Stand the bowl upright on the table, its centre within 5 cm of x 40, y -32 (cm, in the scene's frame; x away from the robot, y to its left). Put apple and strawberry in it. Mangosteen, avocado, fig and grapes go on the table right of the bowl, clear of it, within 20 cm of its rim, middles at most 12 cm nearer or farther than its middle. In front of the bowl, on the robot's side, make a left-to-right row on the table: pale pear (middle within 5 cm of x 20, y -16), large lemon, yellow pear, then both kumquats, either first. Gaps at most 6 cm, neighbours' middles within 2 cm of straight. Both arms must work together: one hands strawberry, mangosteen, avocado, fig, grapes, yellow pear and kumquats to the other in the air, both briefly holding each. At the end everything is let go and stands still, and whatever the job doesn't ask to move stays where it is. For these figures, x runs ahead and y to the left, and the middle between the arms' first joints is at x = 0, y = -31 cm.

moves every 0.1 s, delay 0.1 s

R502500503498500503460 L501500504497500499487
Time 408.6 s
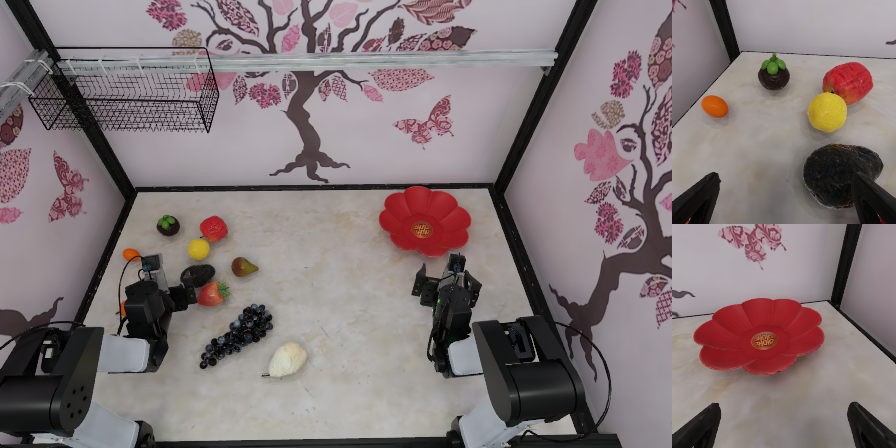C551 R566699379518523596598503481094 L400705376478536591598505521094

R504501505495500506460 L503499508493501498487
R509499511491500511475 L505496516487501497493
R512495516488500516495 L508492522483501496500
R512497518485500519500 L510495523478502494500
R510505516481499522500 L512503519473502493500
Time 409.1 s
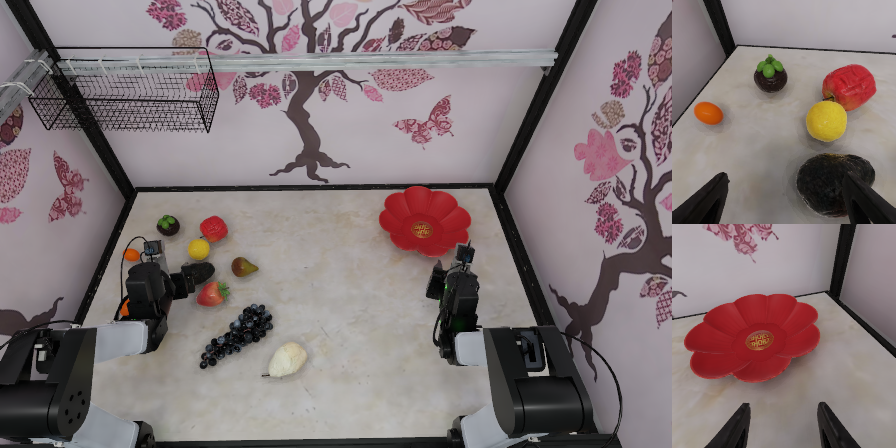C551 R571698382517532593597510479050 L401702383479545587598506521081

R508513512478498523500 L512512515470502493500
R507515510477498524500 L512519512467502493500
R506515510477497524500 L512523508466502493500
R506517510476497524500 L512519506467502493500
R506517508476497525500 L511516503471501494500
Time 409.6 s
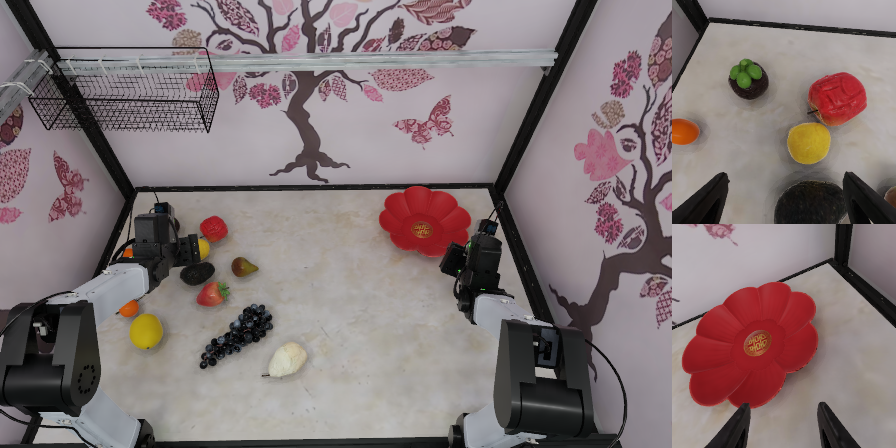C551 R577697391507553585592530474050 L404698396485569571599504517081

R505515507476498525500 L511514501473501494500
R504512507477498525500 L510514497476501495500
R504511507477498525500 L508512497478501495500
R504510506477498525500 L507511496481501496500
R504510504477498525500 L507509496483500497500
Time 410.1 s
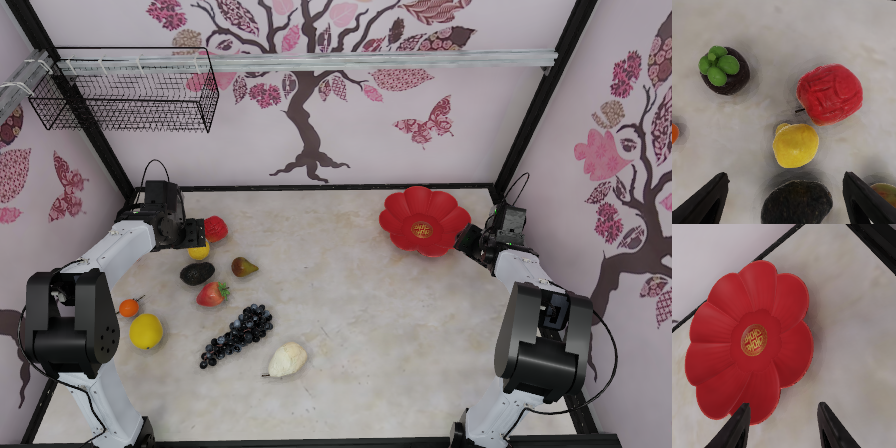C551 R584699399490571570582546466050 L407699402491585552599502514081

R503509502477499525500 L506508495486500497500
R501509500478499523500 L505507495488500497500
R497508495482499519500 L504507494490500498500
R495507493484499517500 L503506494493500499500
R495505493486499515500 L503506494495500499500
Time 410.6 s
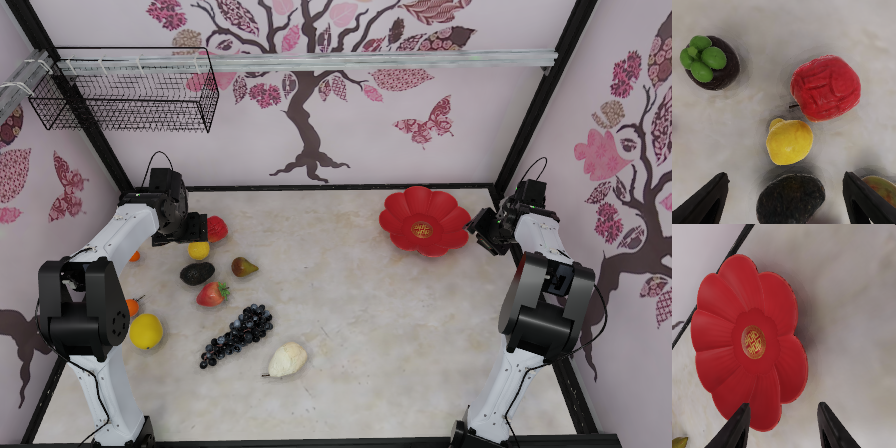C551 R588701405472579554570555455050 L408700403493590542599501513081

R498503496488499513500 L502505496496499499500
R499503497489500513500 L502505497497499499500
R500503496489500513500 L502504498497499499500
R499503496490499511500 L502503499
R498503496491499510500 L501502500
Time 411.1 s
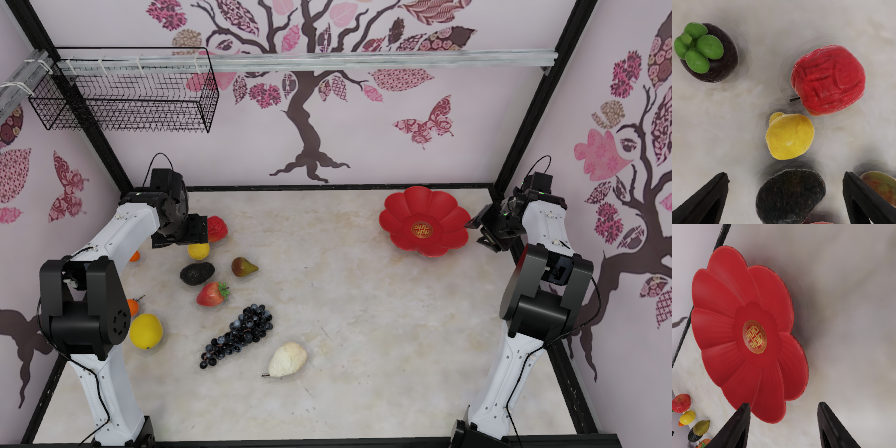C551 R589701406463581546564558449050 L408701402494592539599501513081

R498503495491499510500
R497502495493499508500
R497502494495499507500
R496502492496499505500
R496502494497499504500
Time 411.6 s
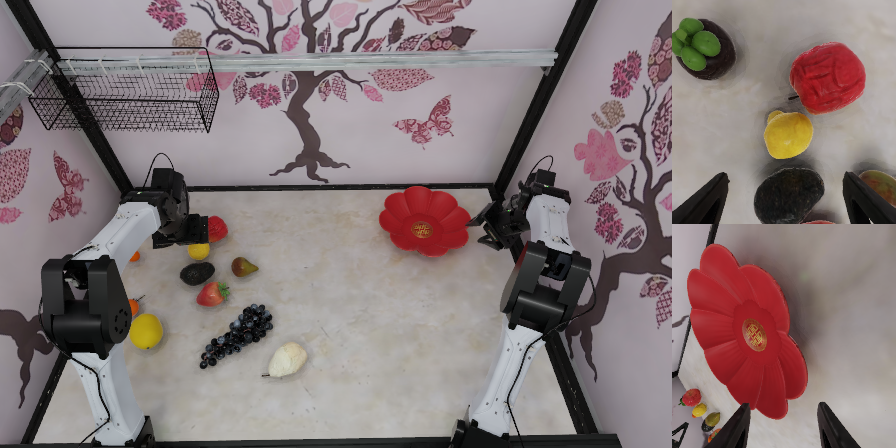C551 R590702407458581541560559445050 L409701402494592538599501514081

R497501495498499504500
R497501496498499503500
R498501497499499503500
R500501498
hold
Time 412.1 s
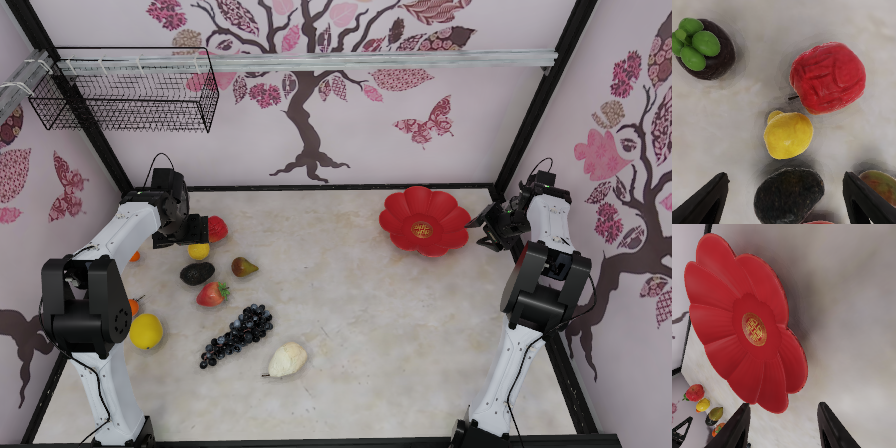C551 R589702405455580539559559445050 L409701402494592538599501514081

hold
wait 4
R497508503
R495516506
R491527509
R489537510
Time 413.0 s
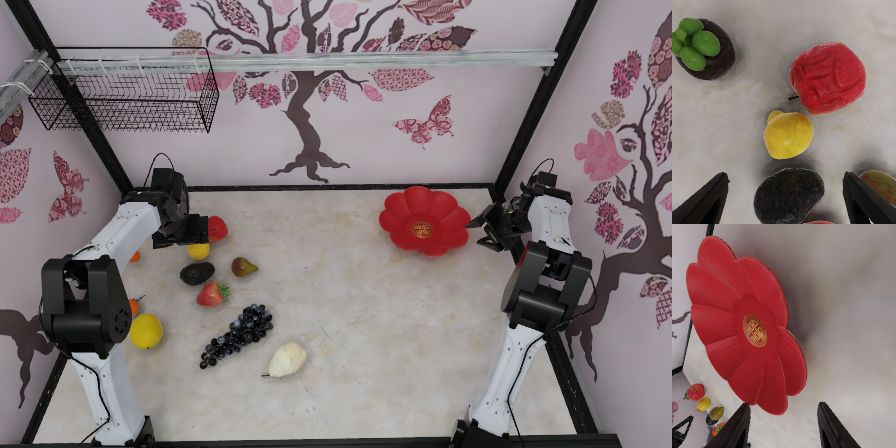C551 R590703406455580540558560446050 L409701402494592538599501514081

R484541512
R481539514
R483530514
R487524512
R492515508
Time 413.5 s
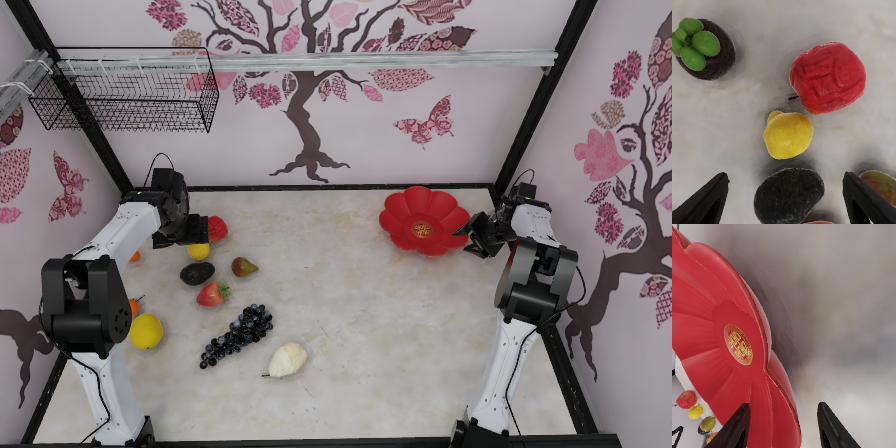C551 R585716410453580539558561446050 L409701402494592538599501514081

R496511503
R497508500498502498500
R497508499498501498500
R496508498497501498460
R496508498497501498460
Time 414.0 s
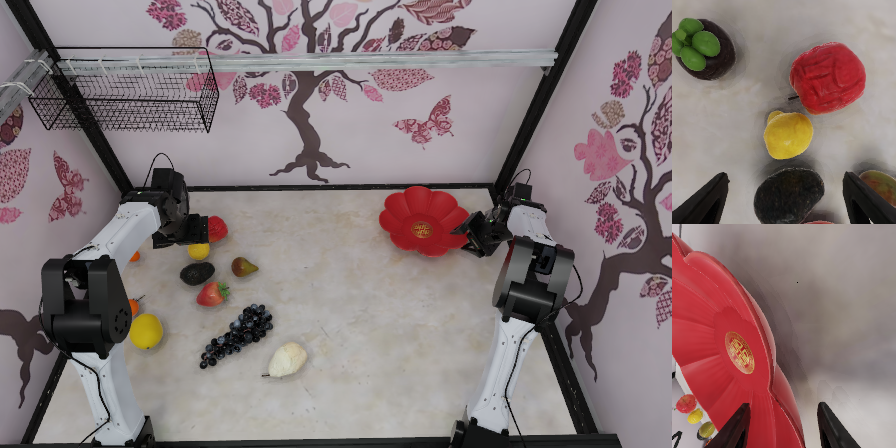C551 R584717412454579540558561446040 L409701402494592538599501514081

R497507498497501499470
R498505498498501500489
R501505498498501499495
R504507495496502498500
R504507494496502498500
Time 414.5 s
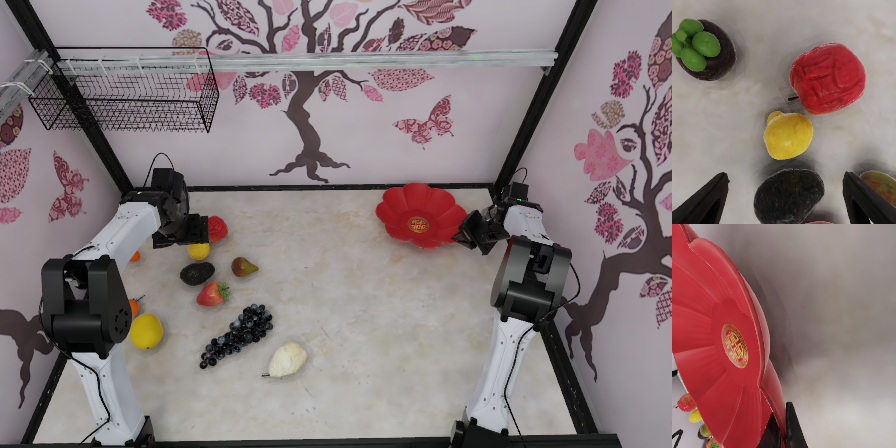C551 R582717414453578542558563448004 L409701402494592538599501514081

R504507494496502498500
R505496493496500498497
R506484492496499498497
R500470488496495498497
R492458484498492499497
R477460481500488501497
R466462479503487502497
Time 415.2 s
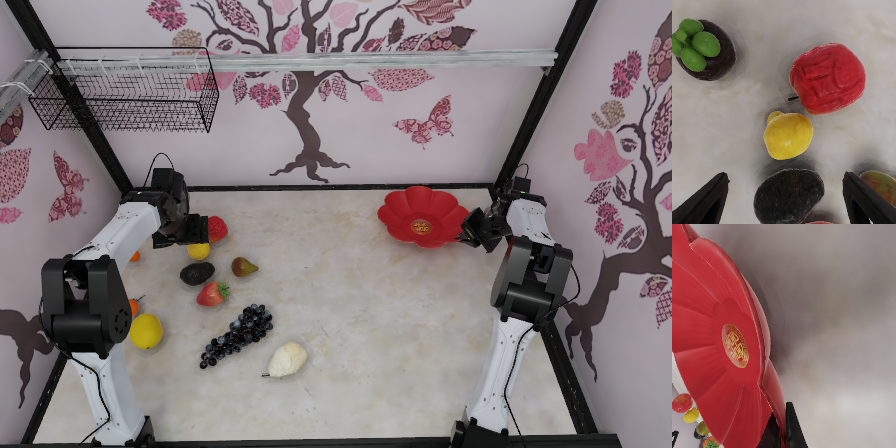C551 R583714410456582535561557444004 L409701402494592538599501514081

R455464479505485503497
R448466480507485503497
R448469484509485504497
R450471488510487504497
R452473491511487505497
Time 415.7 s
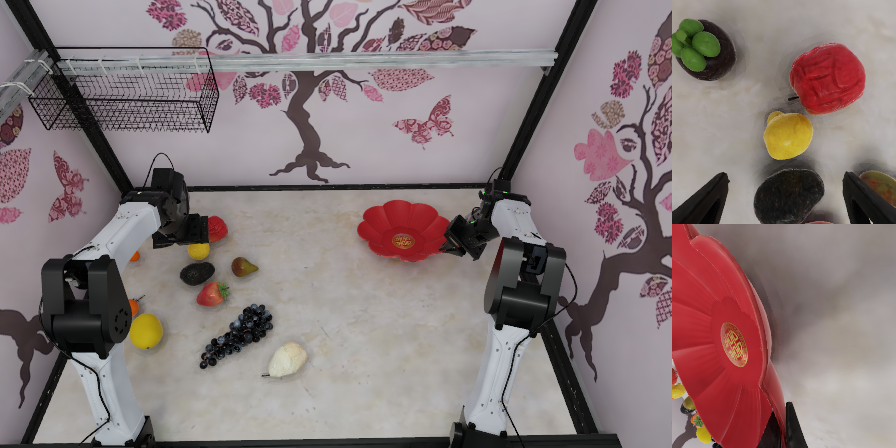C551 R569712400453585524568552449004 L409701402494592538599501514081

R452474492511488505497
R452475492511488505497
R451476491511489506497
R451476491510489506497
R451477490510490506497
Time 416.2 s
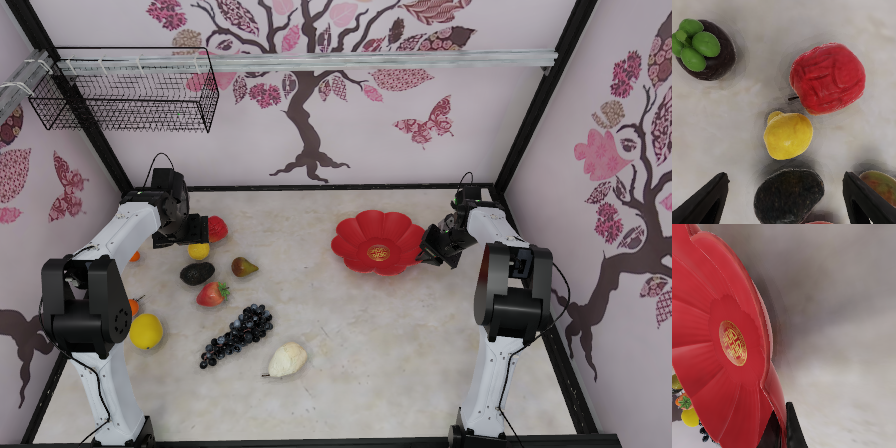C551 R552712392451585519574552458004 L409701402494592538599501514081

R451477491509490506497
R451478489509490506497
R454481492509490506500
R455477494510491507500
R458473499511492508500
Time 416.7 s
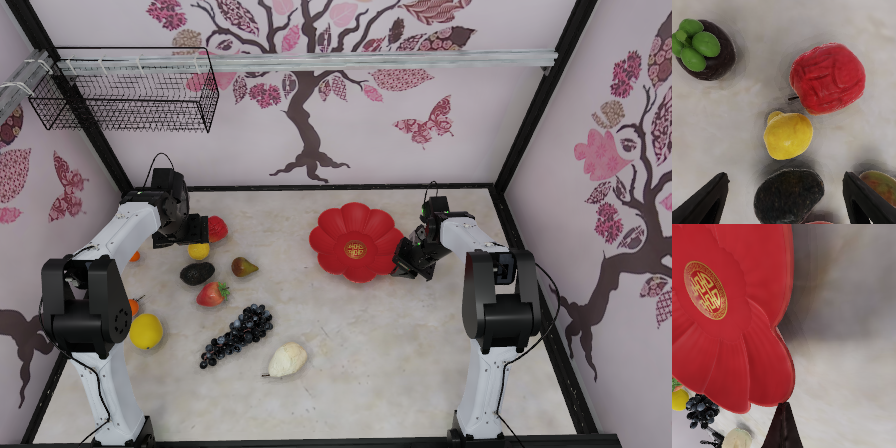C551 R536715383449586510579551465000 L409701402494592538599501514081

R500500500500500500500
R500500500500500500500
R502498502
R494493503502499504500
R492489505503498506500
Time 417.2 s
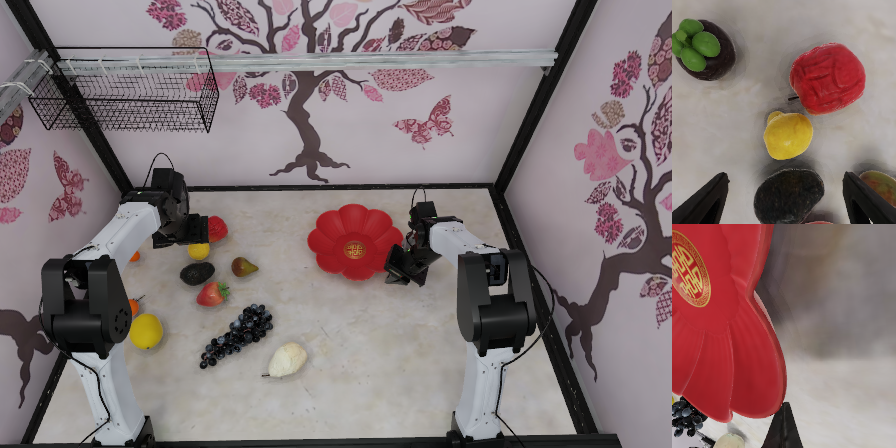C551 R534718380454589508582545465000 L409701402494592538599501514081

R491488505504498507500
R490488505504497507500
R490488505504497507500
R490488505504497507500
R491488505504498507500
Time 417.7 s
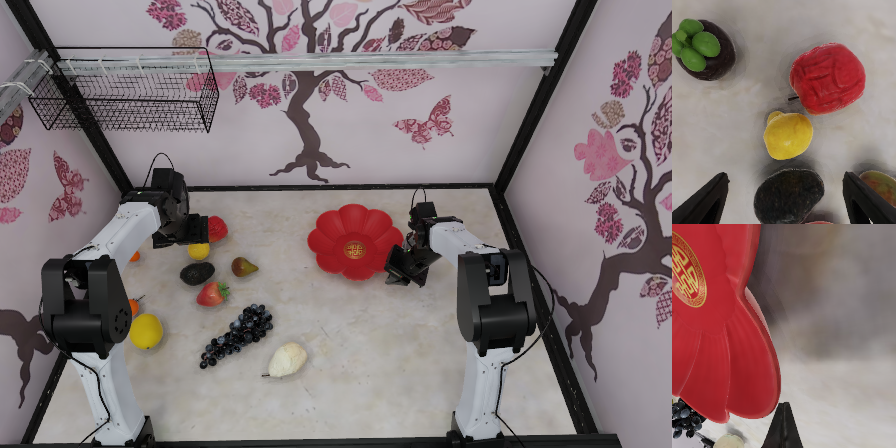C551 R534718380454589507582545465000 L409701402494592538599501514081

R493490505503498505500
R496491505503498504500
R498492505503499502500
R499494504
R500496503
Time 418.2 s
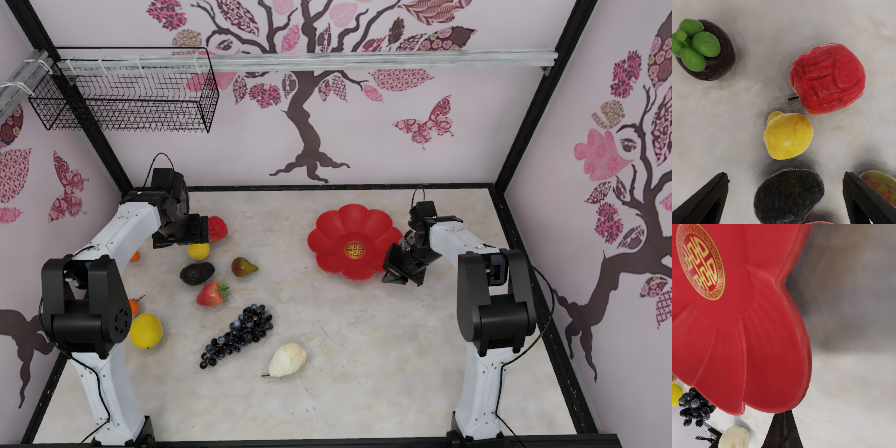C551 R531716380449586507580550467000 L409701402494592538599501514081

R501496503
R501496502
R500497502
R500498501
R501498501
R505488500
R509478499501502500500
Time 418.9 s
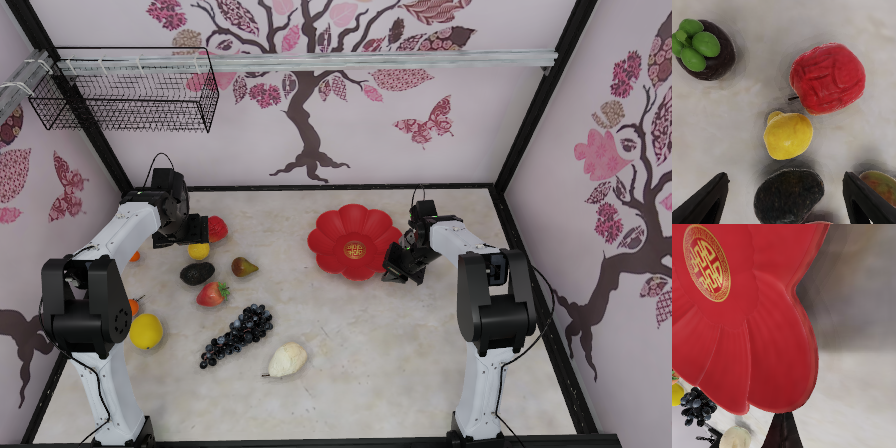C551 R531715381449586508580551467000 L409701402494592538599501514081

R512468499502505501500
R517464499502508501500
R516472502502514503540
R512481506502518504540
R507492509503520505535
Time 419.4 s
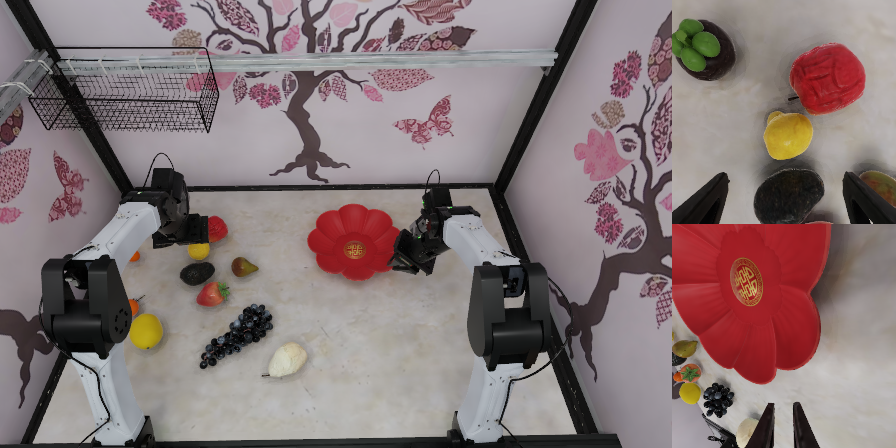C551 R535702383449584519577554466027 L409701402494592538599501514081

R504501508502519505511
R504505509501518505505
R505505512502517504500
R505503513503517503500
R505504511502514502500
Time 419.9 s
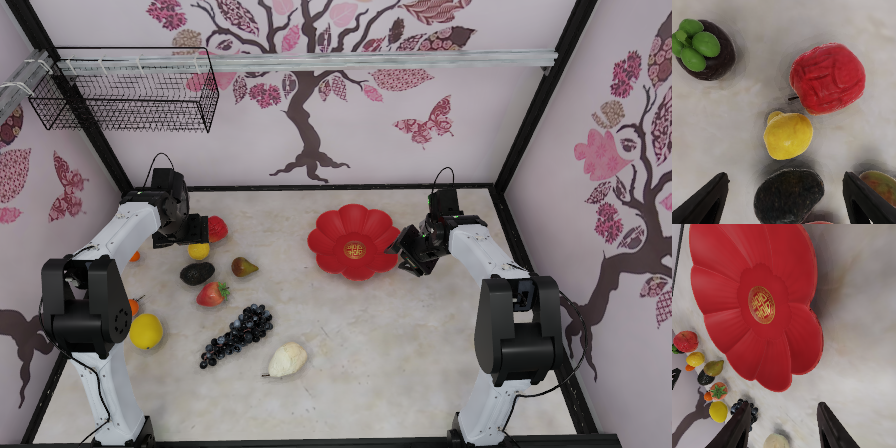C551 R536699385449579533565561455050 L409701402494592538599501514081

R505504509502512502500
R505505508502511501500
R504507505501509500500
R504507503500507500500
R504507503500505499500
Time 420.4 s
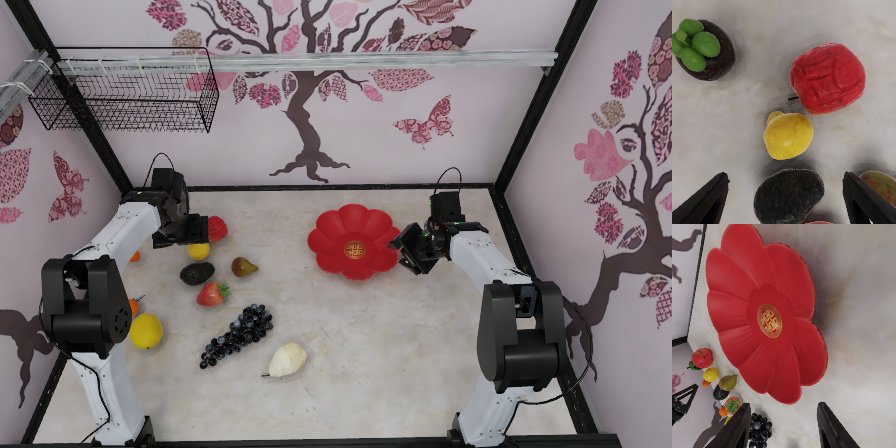C551 R537698388451576541558564450050 L409701402494592538599501514081

R504508501499504499500
R503508499499503499500
R504508499498503499500
R503507499
R502504500
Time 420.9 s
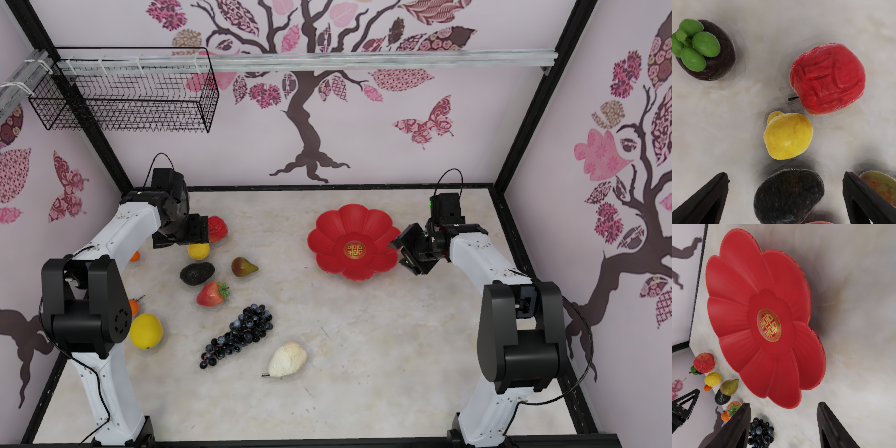C551 R538699389452577543557564449050 L409701402494592538599501514081

R501504500
R500503499
R500502500
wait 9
R499511500499500499500
R498520501498501499500
R497533503496501498500
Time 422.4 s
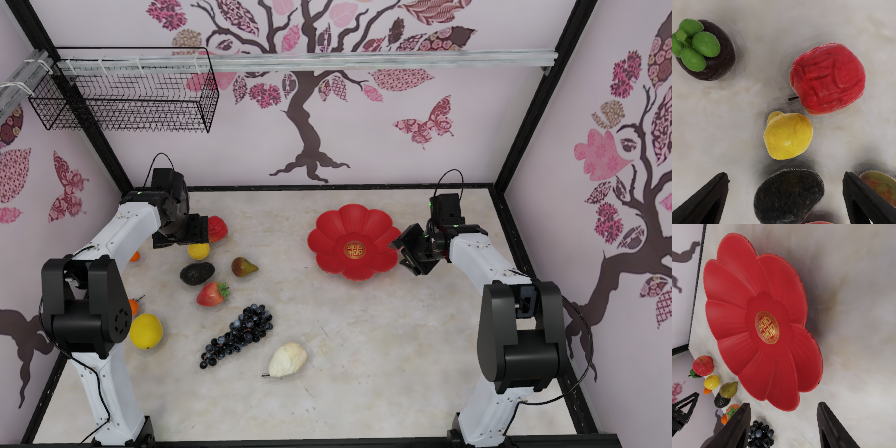C551 R538700389453577543556564448050 L409701402494592538599501514081

R495542504495502497500
R491542508496502497500
R488539511498502498500
R488529513
R490522513
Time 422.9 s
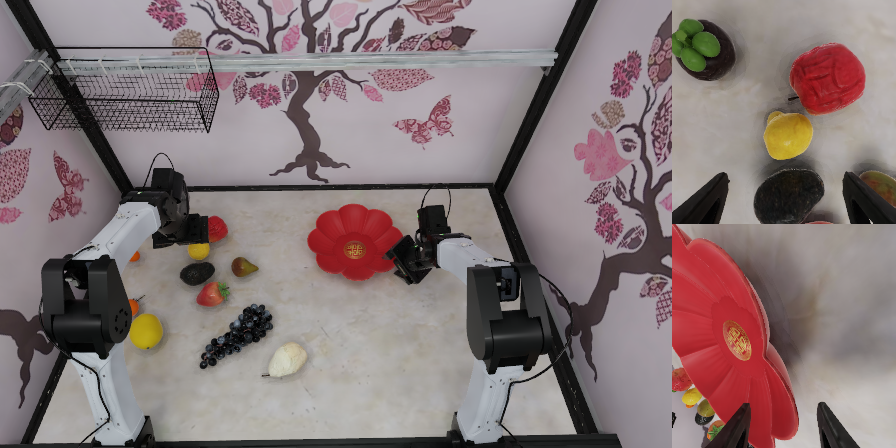C551 R535716391456581539557559443050 L409701402494592538599501514081

R493512509
R496506506
R498503503
R498503502
R498503500500500500460
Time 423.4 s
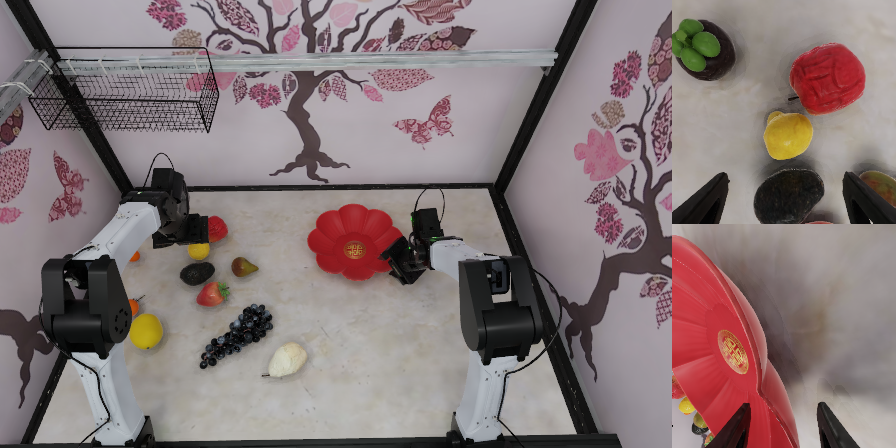C551 R534718393456580540557560443050 L409701402494592538599501514081

R498503499499500500460
R499503499499500500470
R499502499499500500490
R501503497498500499495
R503506493496501498500
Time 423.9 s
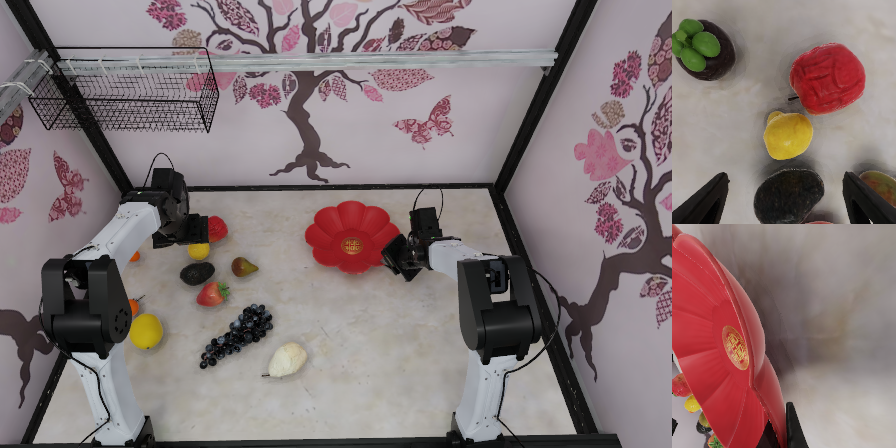C551 R532717395454578543556563446005 L409701402494592538599501514081

R503507492495501498500
R503506494496501498500
R505495492496499498496
R506483491496498498496
R502470487497492498496
R498459482498487499496
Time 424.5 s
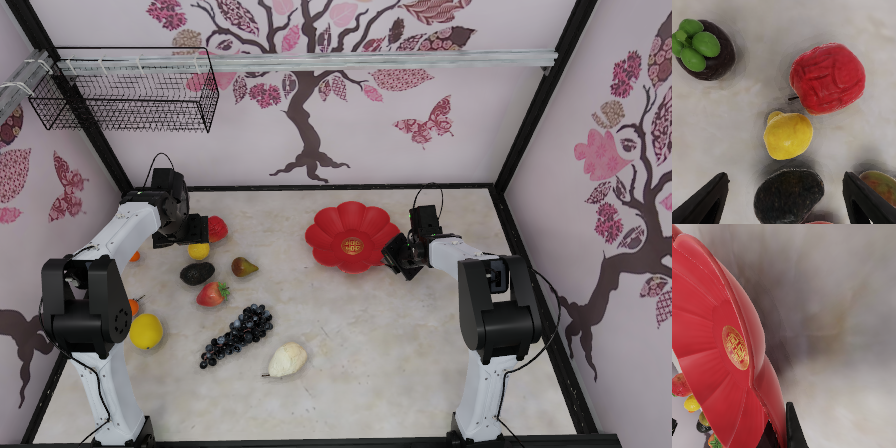C551 R533716394455580541557561445005 L409701402494592538599501514081

R486461477500480500496
R475467475503475502496
R469474479506474504496
R464478482507474505496
R472478490508480506496
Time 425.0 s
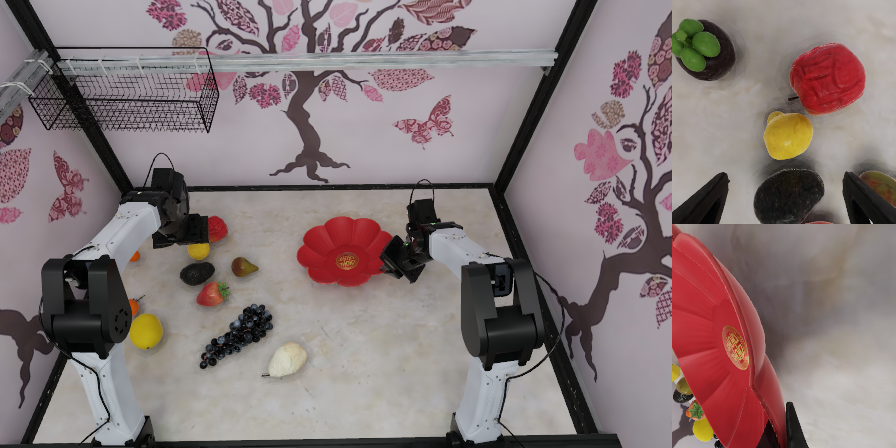C551 R529712385453585524570553452005 L409701402494592538599501514081

R475479494509483506496
R478481497509485506496
R480481499509488506496
R479482499508488507496
R481483500508489507496
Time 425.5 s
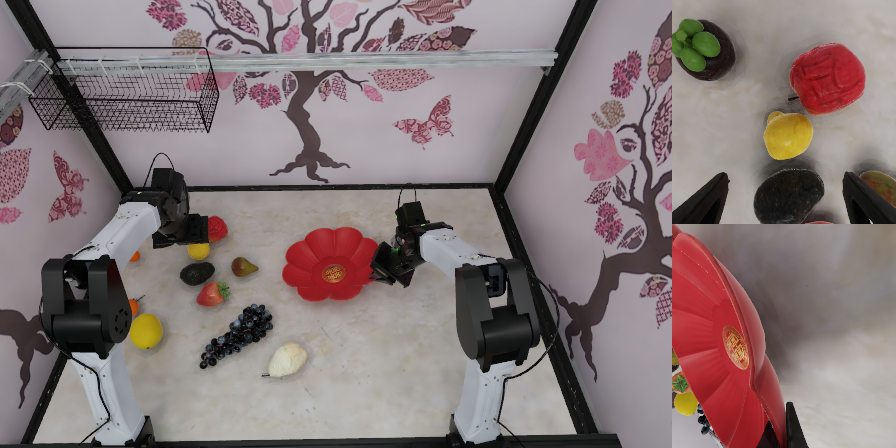C551 R523712380449585516577553464005 L409701402494592538599501514081

R482484501507490507496
R482485501507490507496
R482485501507490507496
R483486503507491507496
R483486503507491507496
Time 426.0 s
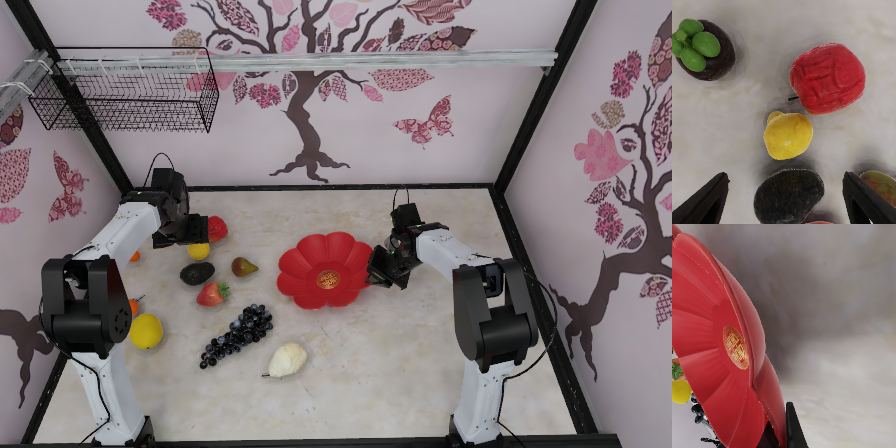C551 R521712377448584512579553469005 L409701402494592538599501514081

R483487504507492507496
R485487506507493507496
R486487507507494507496
R488487508507495507496
R488486509507496507496
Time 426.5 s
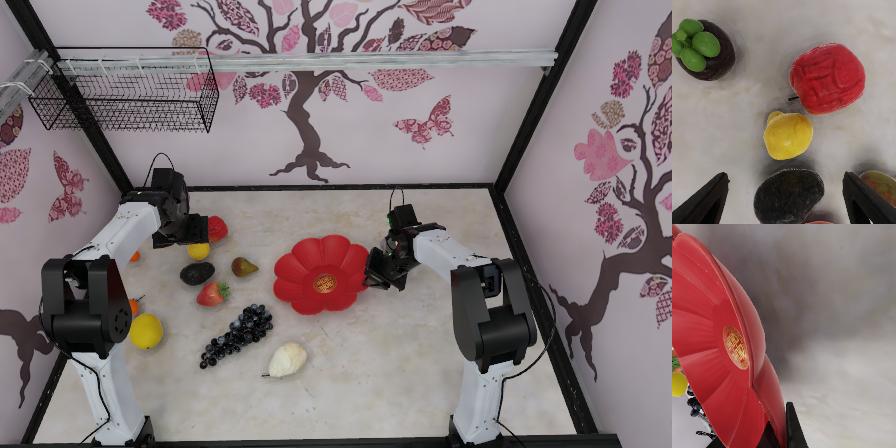C551 R519712375447584510580553473005 L409701402494592538599501514081

R488486509507496507496
R488486509507496507496
R489487509507496507496
R491488509506497506496
R493489508505498504496
R496491507504499503496
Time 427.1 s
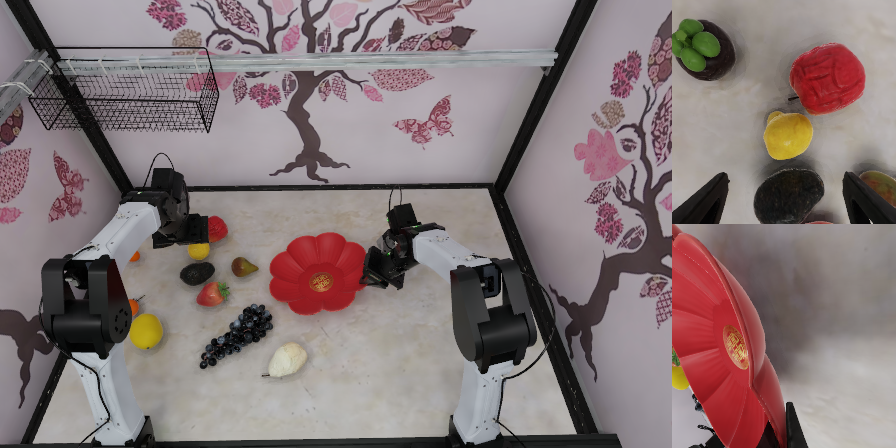C551 R517711376443582510579557477005 L409701402494592538599501514081

R498493505503500501496
R499496503
R500498501
R501498501
R501498501
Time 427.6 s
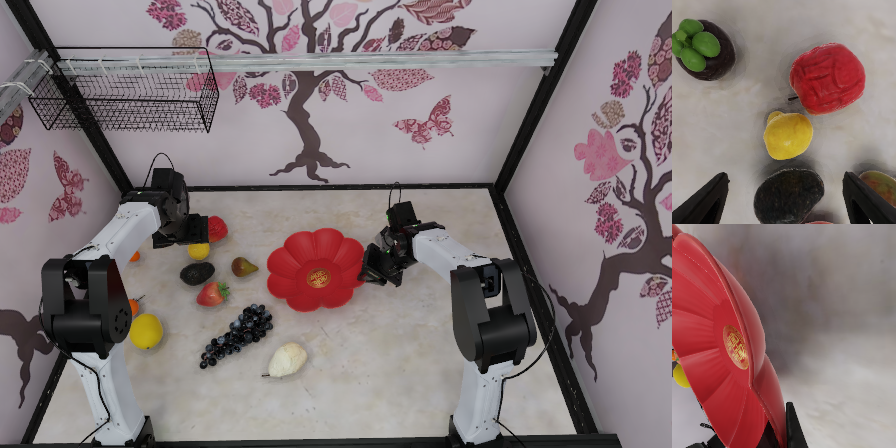C551 R516710378442580512578559479005 L409701402494592538599501514081

R501498501
hold
hold
hold
hold
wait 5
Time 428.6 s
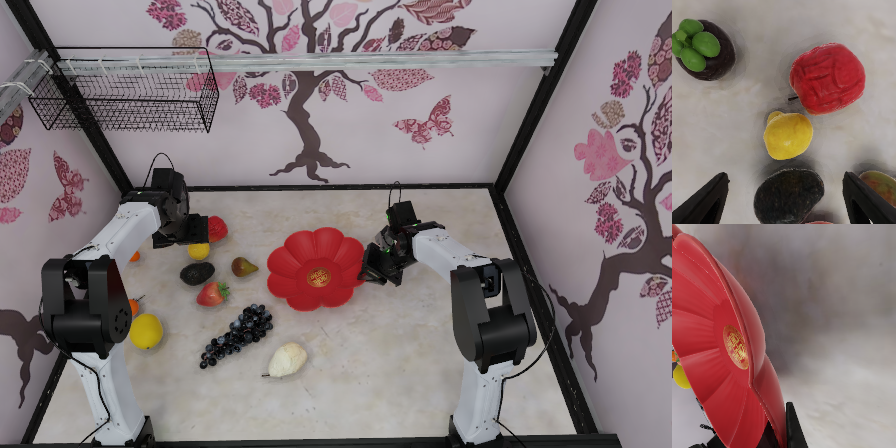C551 R516709378442581513578559479005 L409701402494592538599501514081

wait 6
R498511500 L501508501500503500500
R495521500 L501516503500506500500
R494529500 L502528506500509500500
R494538498 L502540507499511501500
R497535498497501499496 L501545508498509501500
R500530498497502499496 L499543511499507501500
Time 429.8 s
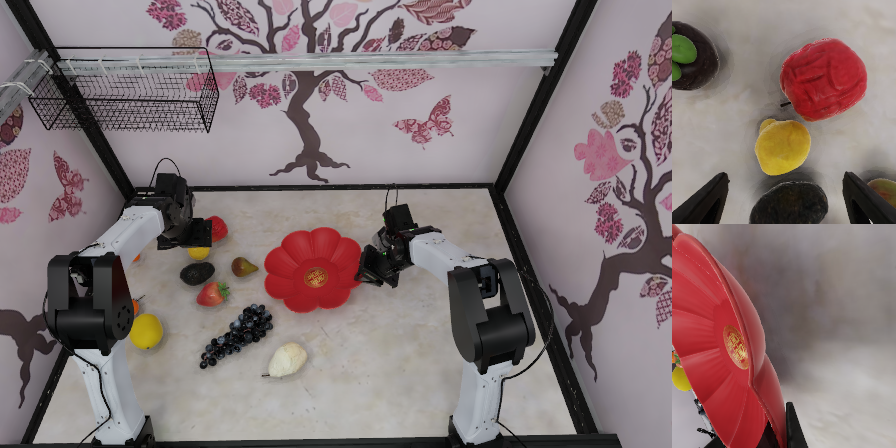C551 R514712378442580515578560481005 L410708404497592539600501506081

R501523498497501499496 L498535512501505500500
R502520497497501499496 L498530512501503500500
R502518497497501499540 L497520507
R502517496496501499540 L497513504
R503517495496500499528 L497506502
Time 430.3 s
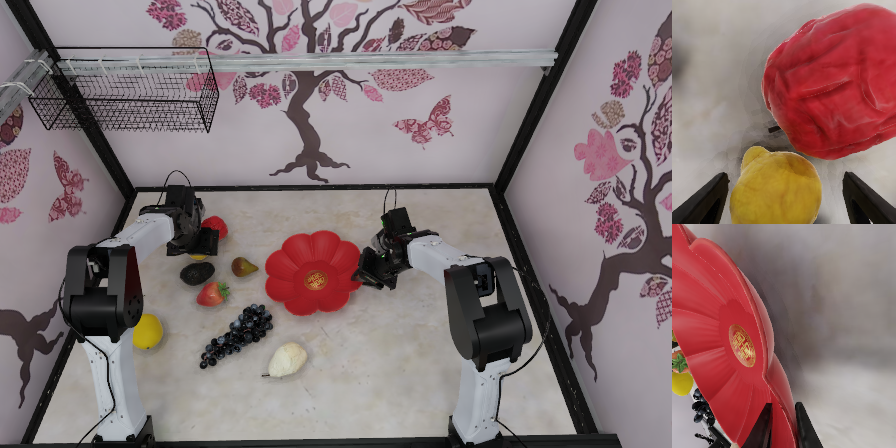C551 R514714379442579516577561481030 L410719407498592538600501501081

R503515494496500499500 L497503501
R503511495496500499500 L497502499500500500460
R503511495497500499500 L497500498500500500460
R508501494498499500500 L497500497500500500464
R514490493500498501500 L497500497500500500474
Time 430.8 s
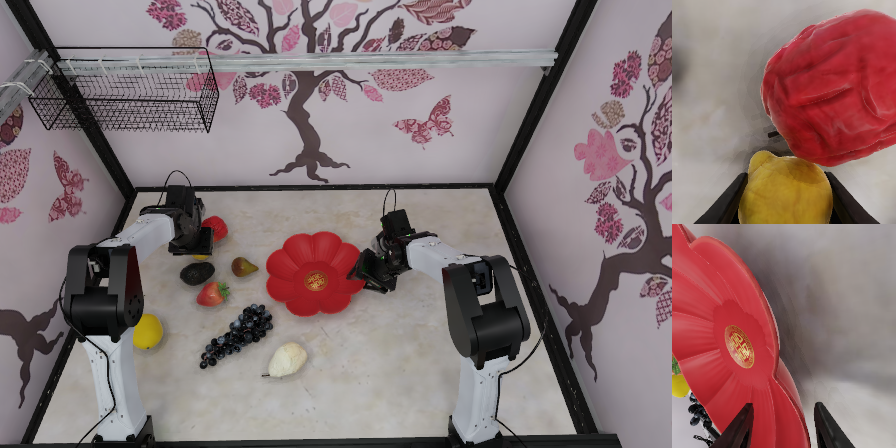C551 R514716379442580515577560480045 L410719408498592539600501501052

R519473491505496503500 L497490496499499497475
R524457490509495505500 L497480495498498495475
R510446489515493508535 L502461490496495489490
R492445489520490510535 L507444487496492484490
R476457488520489510518 L517441480495491481490
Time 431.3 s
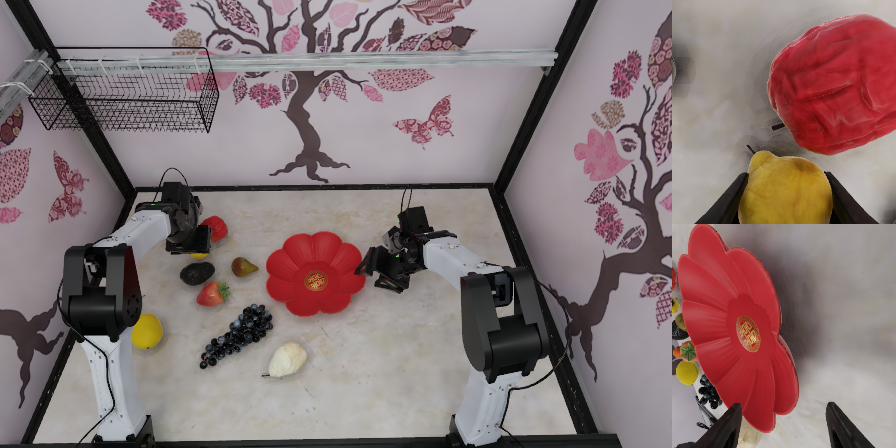C551 R519706377438576520575565487071 L410716407503593536600496503051

R468467489520488510500 L524444472495490479490
R470474494517490509500 L523457472495492482490
R469472497519491510500 L526465471494492483490
R466468499522492511500 L529470470494492482490
R460464497524491512500 L533470468494491481490
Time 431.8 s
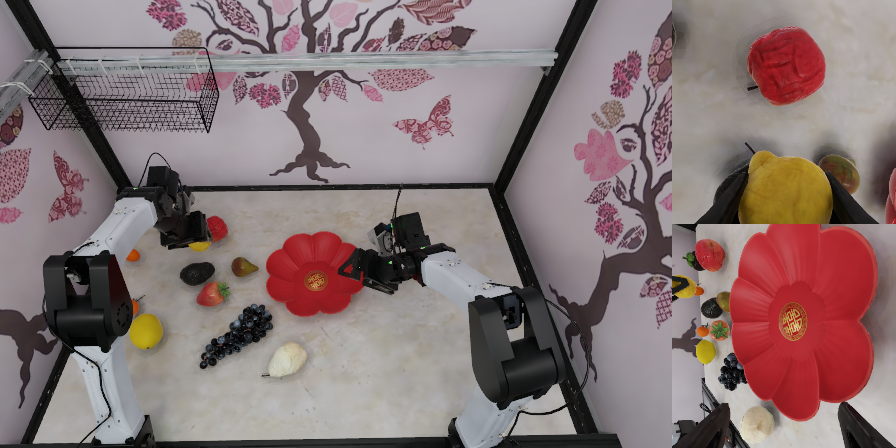C551 R509699372429566525569572508080 L416701401518593532596476514051

R457460497526491513500 L536469466494491481490
R458458499526491514500 L537470465494491481490
R459458500526492515500 L536472466493491481490
R459457500526492515500 L535473465493491480490
R459456499527492515500 L535473466493491480490
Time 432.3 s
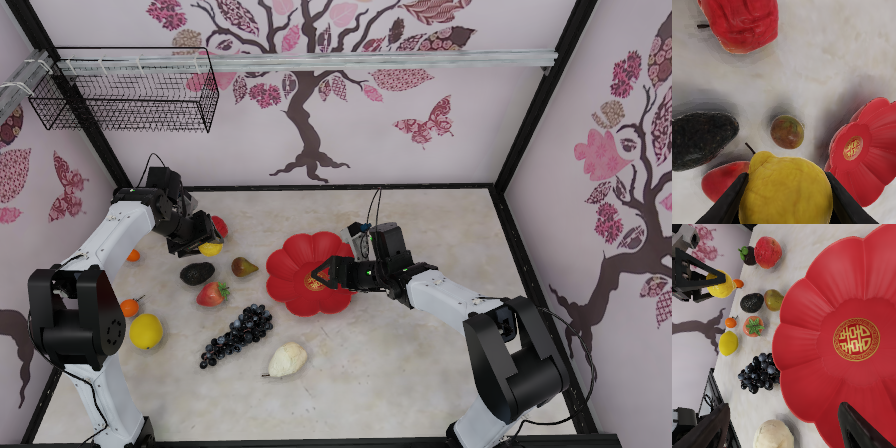C551 R493692369418550529557575534080 L428692391534589529587458525051

R460457498526493514500 L535473466493491480490
R462459499525493514500 L535472468493491480490
R467465500523495512500 L534473470494492481490
R471472502520496511500 L532474472495492482490
R476477502517497509500 L528476475496492483490
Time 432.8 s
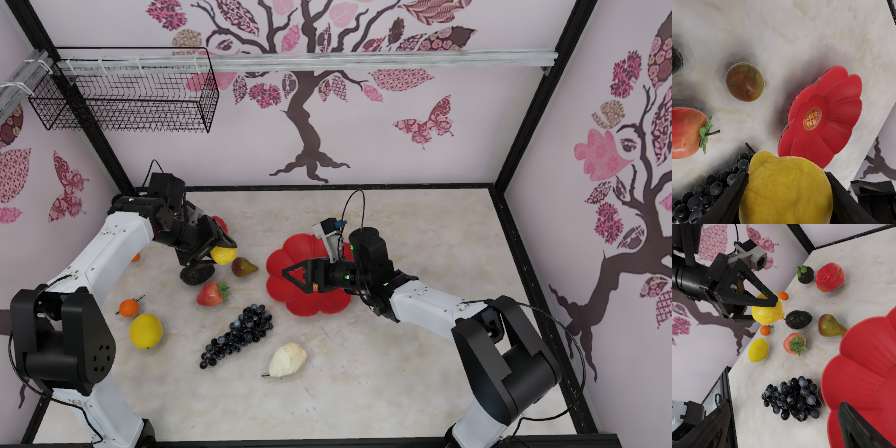C551 R477681366409529528541570559080 L440685380550583527573444538051

R479478502516498508500 L525478478496493485490
R487481504513499506500 L517482485498495489490
R488480504513500506500 L515484488498496490490
R489481505512500506500 L514486487498496491490
R490483504511500505500 L512488488499497492490
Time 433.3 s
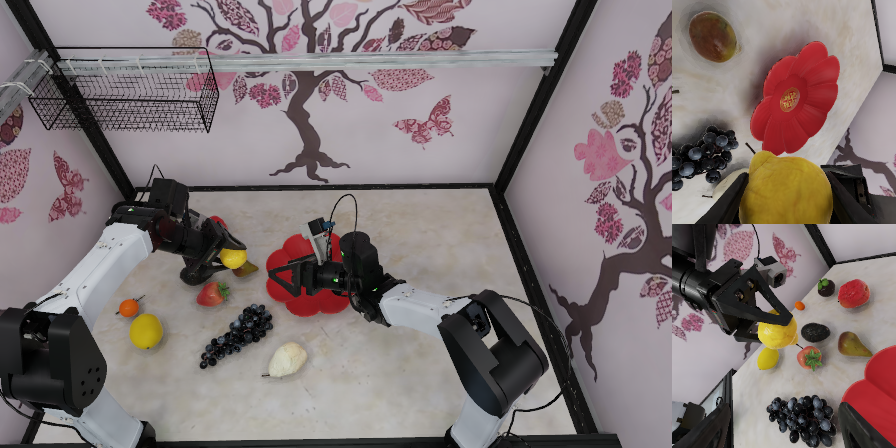C551 R471677365406520527533565568080 L447680374558577527562436545051

R490483504510500504500 L512487488499498493490
R491483504510500504500 L511486490500498493490
R492482505509500504500 L509488490500498494490
R491482505509500504500 L509489489500499494490
R491481505509500504500 L509489489500499494490
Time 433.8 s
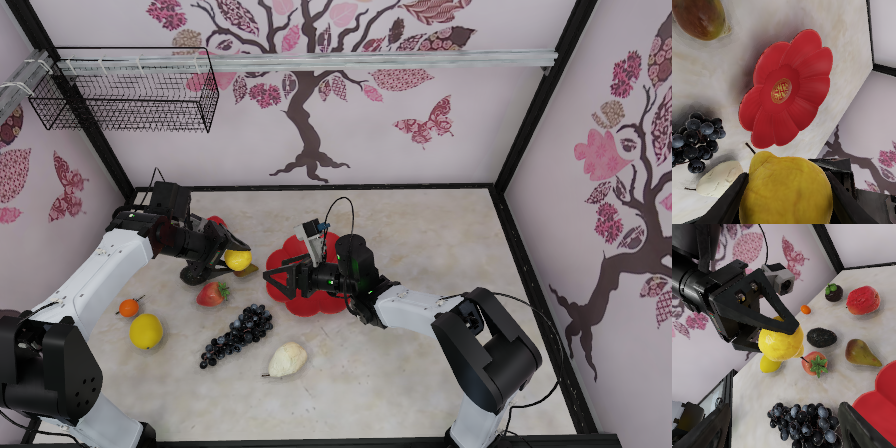C551 R468677364405517526530563572080 L450678372562574527557434549051

R492482505509500504500 L508489490500499495490
R494483505508501504500 L508489490500499495490
R496485506507501503500 L508489491500499495490
R497485506507501503500 L506491491500499496490
R497486505506501503500 L505492492501500497490
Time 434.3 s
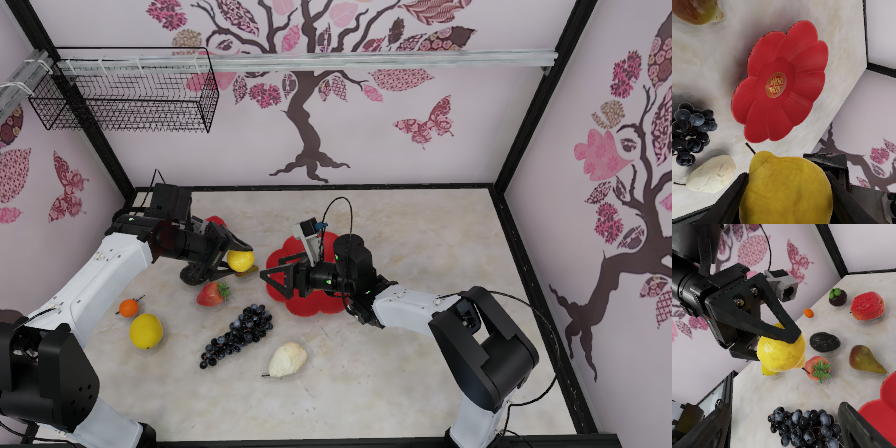C551 R467675364404515525529561574080 L452677371564572528554432551051

R497486505506501503500 L504493493
R497488505505501502500 L503493494
R498492503504501501500 L503493494
R499496502 L503493494
L503494495
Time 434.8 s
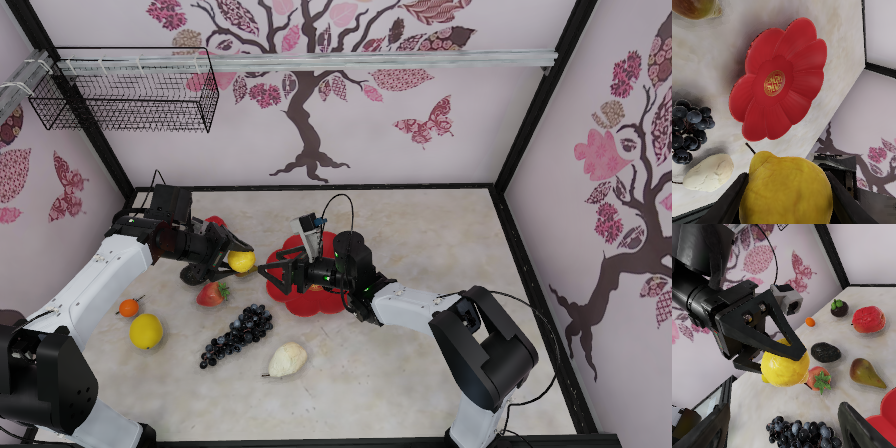C551 R466672365404511526528558577080 L452676370565571528553432551051

L502496497
hold
hold
hold
hold
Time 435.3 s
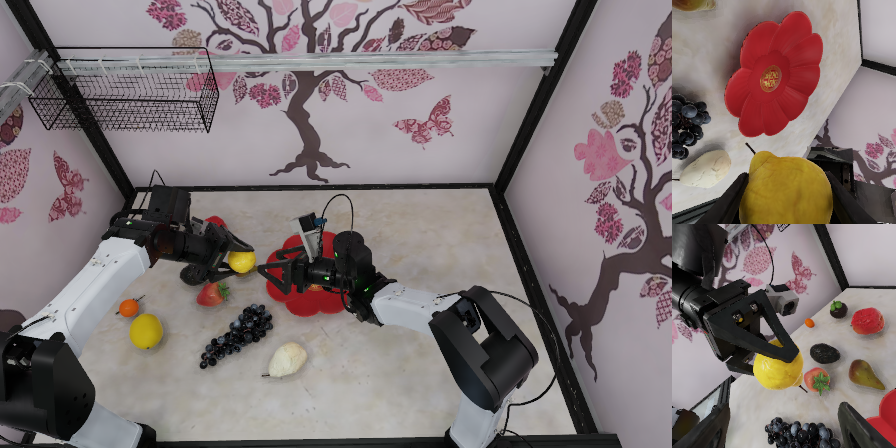C551 R466672366404511527528557577080 L453675369566570528552430550051

R506502500502498501500 L506501500501503499490
R511503501506497502500 L512501500502507499490
R519505503511494503500 L520502500504511498490
R526509502514492503500 L524503500505515498490
R522510501511493502500 L518504503504512498490
R519507496512492502500 L517503505504511498490
R517504494512491502500 L517499506505511498490
